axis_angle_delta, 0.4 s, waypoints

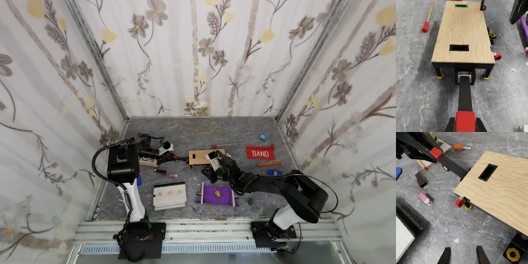R 271 12 87, 44 71 -54, 66 -67 -34, 24. L 361 192 71, 5 -89 -46, -100 -7 3, 18. Camera -127 63 893, 64 -2 -77, -1 -100 1

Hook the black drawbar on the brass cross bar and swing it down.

right position: 0.0 0.0 0.0; rotation: -0.47 0.56 0.68 0.1; gripper: 2.4
left position: -0.3 0.9 -3.1; rotation: 0.98 -0.20 0.04 3.1; gripper: 1.5
